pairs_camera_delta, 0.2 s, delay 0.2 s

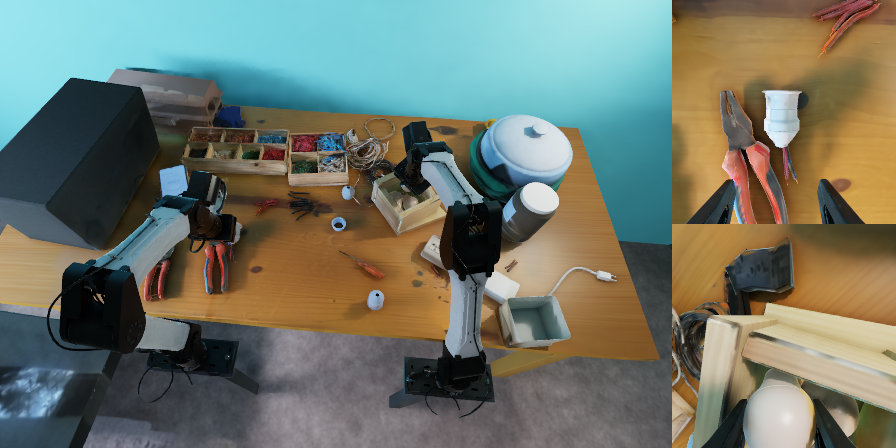R 218 -121 1049, 7 14 99, 66 73 -15, 45. L -302 23 946, 0 20 98, 100 5 -1, 58. Camera 935, 2 -50 -86

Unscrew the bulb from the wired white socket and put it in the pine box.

R: position x=+4 y=+10 z=+11 rotation rx=-1.3 ry=+0.2 rz=+0.1 grip=-4 | L: position x=+0 y=-6 z=-11 rotation rx=+0.8 ry=+0.2 rz=+0.1 grip=+1
